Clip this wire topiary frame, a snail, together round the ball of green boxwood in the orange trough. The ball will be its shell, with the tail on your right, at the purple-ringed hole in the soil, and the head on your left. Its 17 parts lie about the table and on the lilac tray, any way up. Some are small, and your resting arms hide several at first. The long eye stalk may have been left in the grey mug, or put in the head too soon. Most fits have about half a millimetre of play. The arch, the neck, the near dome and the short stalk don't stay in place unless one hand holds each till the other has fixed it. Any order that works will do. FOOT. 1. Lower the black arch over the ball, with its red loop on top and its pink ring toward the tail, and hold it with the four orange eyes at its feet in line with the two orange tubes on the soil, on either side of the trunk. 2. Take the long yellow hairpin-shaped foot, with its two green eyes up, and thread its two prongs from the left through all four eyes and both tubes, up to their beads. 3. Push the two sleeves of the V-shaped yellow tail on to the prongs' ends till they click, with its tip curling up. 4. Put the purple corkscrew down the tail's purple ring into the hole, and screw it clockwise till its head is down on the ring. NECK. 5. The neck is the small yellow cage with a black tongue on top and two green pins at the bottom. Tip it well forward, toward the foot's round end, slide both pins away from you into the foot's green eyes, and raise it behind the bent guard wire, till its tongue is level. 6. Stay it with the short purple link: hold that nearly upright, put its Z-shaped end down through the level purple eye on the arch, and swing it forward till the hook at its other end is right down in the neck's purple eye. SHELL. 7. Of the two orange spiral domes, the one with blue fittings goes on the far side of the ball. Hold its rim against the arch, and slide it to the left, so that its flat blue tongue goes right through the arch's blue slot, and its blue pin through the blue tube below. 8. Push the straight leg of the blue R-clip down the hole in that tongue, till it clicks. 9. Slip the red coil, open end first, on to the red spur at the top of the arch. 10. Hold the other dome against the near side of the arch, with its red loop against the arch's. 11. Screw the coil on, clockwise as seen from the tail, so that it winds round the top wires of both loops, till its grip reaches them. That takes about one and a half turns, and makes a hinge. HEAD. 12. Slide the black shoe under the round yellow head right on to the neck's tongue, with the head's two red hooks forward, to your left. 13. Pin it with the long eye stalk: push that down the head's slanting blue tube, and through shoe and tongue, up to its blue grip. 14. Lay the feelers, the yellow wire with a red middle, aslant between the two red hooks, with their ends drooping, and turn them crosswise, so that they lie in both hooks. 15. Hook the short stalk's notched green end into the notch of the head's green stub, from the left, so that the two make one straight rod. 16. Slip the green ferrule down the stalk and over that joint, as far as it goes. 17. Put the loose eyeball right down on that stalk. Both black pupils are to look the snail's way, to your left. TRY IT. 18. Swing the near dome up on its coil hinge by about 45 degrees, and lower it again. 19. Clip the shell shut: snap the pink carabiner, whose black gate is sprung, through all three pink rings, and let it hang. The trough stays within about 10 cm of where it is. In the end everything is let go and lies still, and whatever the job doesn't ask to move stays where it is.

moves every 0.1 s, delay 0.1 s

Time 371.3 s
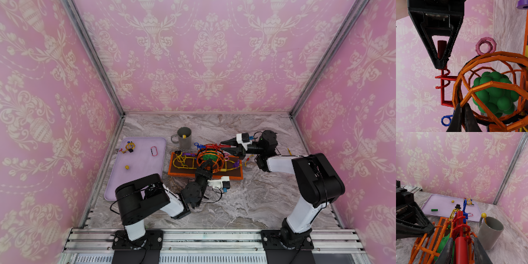C551 R527664368400499508508467594026 L515675357538495592501600505005

R500506498583502494500
R500506498583502494500
R500507498580502494500
R500507499577502494500
R501507499564502495500
